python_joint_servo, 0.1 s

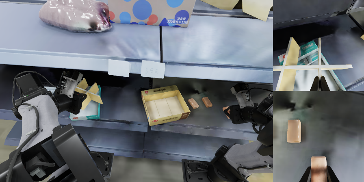R joints -44 73 28 -20 -30 -52, 242 -341 41, 61 11 -78, 23 -97 5, 25. L joints 43 47 23 -35 48 48, 216 269 102, 75 -30 -59, -34 -94 5, 5. Camera -125 41 574, 64 3 -77, 8 -100 2
right.servo_j([-0.772, 1.273, 0.492, -0.347, -0.520, -0.915])
right.gripper.move(0.025)
left.servo_j([0.754, 0.824, 0.401, -0.611, 0.832, 0.846])
left.gripper.move(0.005)

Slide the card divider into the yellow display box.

right.servo_j([-0.780, 1.365, 0.507, -0.361, -0.584, -0.938])
right.gripper.move(0.021)
left.servo_j([0.752, 0.779, 0.396, -0.605, 0.833, 0.841])
left.gripper.move(0.000)
